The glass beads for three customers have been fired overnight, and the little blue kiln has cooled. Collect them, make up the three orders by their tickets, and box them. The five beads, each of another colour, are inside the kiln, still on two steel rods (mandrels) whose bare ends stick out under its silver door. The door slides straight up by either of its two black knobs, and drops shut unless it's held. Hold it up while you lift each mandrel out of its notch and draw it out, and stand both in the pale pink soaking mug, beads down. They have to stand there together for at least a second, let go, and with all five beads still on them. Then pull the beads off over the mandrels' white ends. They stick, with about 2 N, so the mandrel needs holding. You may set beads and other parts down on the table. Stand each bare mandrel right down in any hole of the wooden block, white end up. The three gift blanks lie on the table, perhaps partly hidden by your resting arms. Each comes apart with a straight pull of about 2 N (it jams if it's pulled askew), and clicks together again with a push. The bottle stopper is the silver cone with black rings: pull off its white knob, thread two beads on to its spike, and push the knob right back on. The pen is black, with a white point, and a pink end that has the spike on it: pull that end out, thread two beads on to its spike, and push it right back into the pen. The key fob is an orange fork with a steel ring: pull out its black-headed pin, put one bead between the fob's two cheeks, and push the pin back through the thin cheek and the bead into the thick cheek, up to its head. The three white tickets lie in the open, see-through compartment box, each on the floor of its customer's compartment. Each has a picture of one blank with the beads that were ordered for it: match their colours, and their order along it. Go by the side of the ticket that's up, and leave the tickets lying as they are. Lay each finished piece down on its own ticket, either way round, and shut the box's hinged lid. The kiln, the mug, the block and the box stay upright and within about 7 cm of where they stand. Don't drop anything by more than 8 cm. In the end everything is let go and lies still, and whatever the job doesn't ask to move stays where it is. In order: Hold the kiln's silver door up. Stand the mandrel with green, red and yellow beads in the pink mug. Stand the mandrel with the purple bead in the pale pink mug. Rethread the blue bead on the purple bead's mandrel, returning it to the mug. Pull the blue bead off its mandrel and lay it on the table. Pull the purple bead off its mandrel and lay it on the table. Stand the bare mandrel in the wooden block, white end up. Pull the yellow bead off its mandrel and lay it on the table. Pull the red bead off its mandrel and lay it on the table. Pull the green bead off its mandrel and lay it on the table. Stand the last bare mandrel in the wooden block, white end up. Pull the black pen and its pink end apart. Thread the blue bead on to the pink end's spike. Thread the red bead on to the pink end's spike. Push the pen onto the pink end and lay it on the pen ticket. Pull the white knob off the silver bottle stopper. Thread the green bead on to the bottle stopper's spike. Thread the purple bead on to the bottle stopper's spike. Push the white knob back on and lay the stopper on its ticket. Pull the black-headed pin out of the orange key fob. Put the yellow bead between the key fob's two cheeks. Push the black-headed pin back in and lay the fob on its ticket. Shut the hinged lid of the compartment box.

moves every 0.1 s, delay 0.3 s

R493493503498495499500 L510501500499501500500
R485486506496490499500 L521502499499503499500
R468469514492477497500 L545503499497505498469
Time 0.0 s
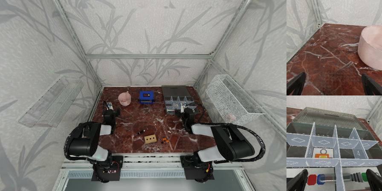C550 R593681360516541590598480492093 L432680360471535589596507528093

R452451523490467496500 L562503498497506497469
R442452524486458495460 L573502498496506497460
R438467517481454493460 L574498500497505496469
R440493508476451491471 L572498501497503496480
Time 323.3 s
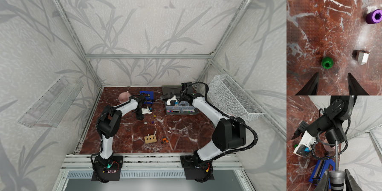C550 R538637354404526512484418555024 L501695343519598498522494403047

L512493515509499494500
L512493515508499494500
L512493515508499495500
L511495514507499495500
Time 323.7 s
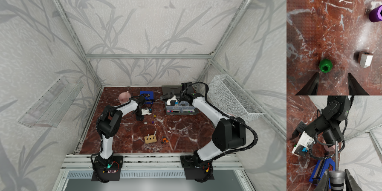C550 R538637354404526512484418555024 L501698342520598499522494403047

L511498512506499495500
L511499512506499496500
L511501512506499496500
L511501512506499495500
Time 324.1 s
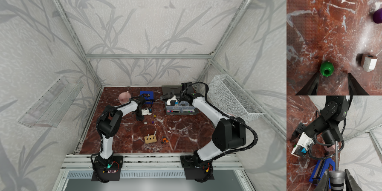C550 R538637354404526512484418555024 L501699343521598500522496402047

L510501512506499495500
L510501512506499496500
L510501511505499496500
L510501511505499496500
L509501511505499496500
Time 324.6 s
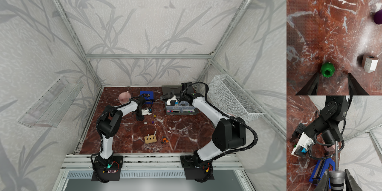C550 R538637354404526512484418555024 L502699343521598501521496402047

L509501510505499496500
L509501510505499496500
L509501510505499496500
L509488510505499496500
L509475509505499496500
L509467509505499496500
L509460510505499496500
L510456512506499495500
L511454513507499495500
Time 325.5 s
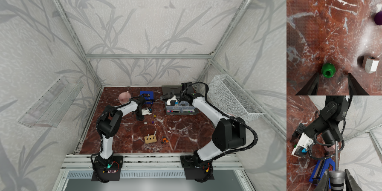C550 R538637354404526512484418555024 L501698342520598499522495402047

L510464512508499495500
L510473512508499494500
L510483513509499494500
L511490513509499494500
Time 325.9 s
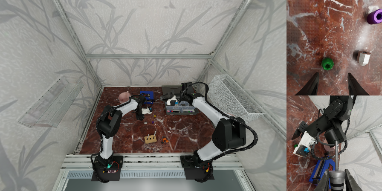C550 R538637354404526512484418555024 L501695343519598498522494403047

L511495513509499494500
L511496514509499494500
L512493515509499494500
L512493515508499494500
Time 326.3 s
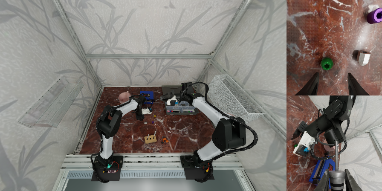C550 R538637354404526512484418555024 L501697342519598498522494403047

L512493515508499495500
L511495514507499495500
L510497513506499495500
L510499512506499496500
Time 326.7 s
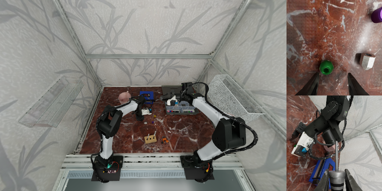C550 R538637354404526512484418555024 L501699343520598500522495402047

L510501512506499496500
L510501512506499496500
L510501511506499496500
L509501511505499496500
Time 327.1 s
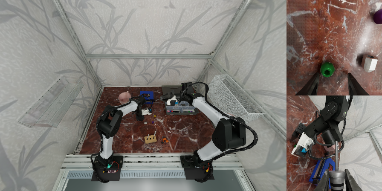C550 R538637354404526512484418555024 L501699343521598500522496402047

L509501510505499496500
L509501510505499496500
L509501510505499496500
L509501510505499496500
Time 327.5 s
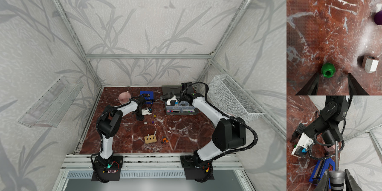C550 R538637354404526512484418555024 L502699344521598501521497402047

L509501510505499496500
L509501510505499496500
L509499510505499496500
L509497509505499496500
L509496509505499496500
L508495509505499496500
L509495509505499496500
L509495509505499496500
L509496509505499496500
L509497509505499496500
L508497509505499496500
L509498509505499496500
L509498509505499496500
L509498509505499496500
L509498509505499496500
L509498509505499496500
L509498509505499496500
L509498509505499496500
L508498509505499497500
L509498509505499496500
L508495509505499496500
L508492509504499497500
L509489509505499497500
L508486509505499496500
L508486509505499496500
L508486509505499497500
L508486509504499497500
L508486509505499496500
L508486509505499496500
L508486509505499497500
L508486509504499497500
L508487509504499497500
L507487509504499497500
L505490506503499497500
L503492504503500498500
L503493504503500498500
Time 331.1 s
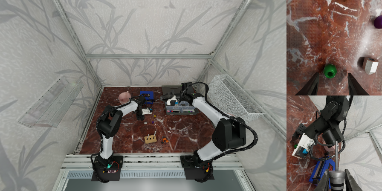C550 R538637354404526512484418555024 L503698345522597503522498402047

L503495503
L502498502
hold
hold
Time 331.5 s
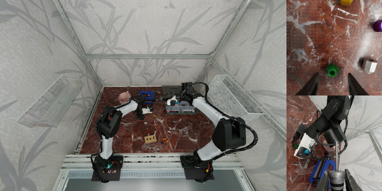C550 R538637354404526512484418555024 L504696346524597505522500403047

L500503499
L500504499
L499506498
L499507498
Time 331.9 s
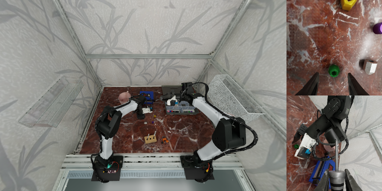C550 R538637354404526512484418555024 L504696346524597506522501403047

L499509497
L498511496
L497512495
L497514494497500501500
